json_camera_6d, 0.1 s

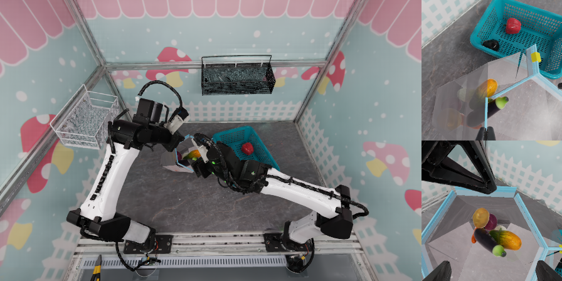R -45 54 657, -59 -27 76, 74 -56 37, 78. L -114 -8 675, 48 8 87, 68 60 -43, 1. Camera 876, 0 -63 -77
{"right": {"position": [-0.045, 0.054, 0.657], "rotation": [-0.330, -0.783, -0.527, 0.738, -0.562, 0.373], "gripper": 0.078}, "left": {"position": [-0.114, -0.008, 0.675], "rotation": [0.554, -0.799, -0.236, 0.677, 0.596, -0.431], "gripper": 0.001}}

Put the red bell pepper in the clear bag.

{"right": {"position": [0.019, 0.073, 0.655], "rotation": [-0.529, -0.710, -0.464, 0.669, -0.685, 0.286], "gripper": 0.082}, "left": {"position": [-0.114, -0.008, 0.675], "rotation": [0.554, -0.799, -0.234, 0.677, 0.596, -0.432], "gripper": 0.000}}
